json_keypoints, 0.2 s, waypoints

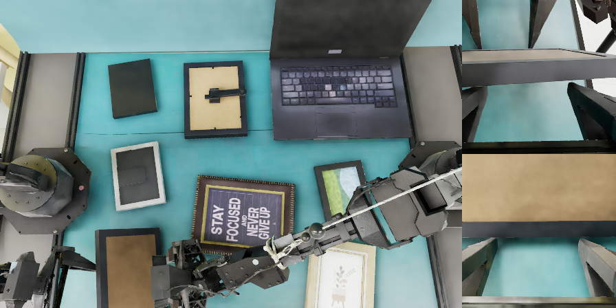R -202 177 14, -9 68 -73, 99 12 -1, 65. L -216 297 104, -11 -89 -44, -98 4 18, 65. Camera -161 32 830, 29 0 -96, -2 -100 0
{"right": {"points": [-191.8, 95.9, 102.1, -244.4, 171.8, 14.5, -160.5, 182.1, 13.9]}, "left": {"points": [-202.3, 403.9, 156.7, -257.4, 298.4, 111.5, -174.2, 295.4, 96.3]}}

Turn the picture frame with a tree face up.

{"right": {"points": [-199.9, 156.1, 95.3, -255.9, 251.1, 31.8, -172.0, 262.1, 30.7]}, "left": {"points": [-234.8, 439.8, 172.0, -262.6, 326.2, 122.0, -178.8, 337.7, 120.8]}}
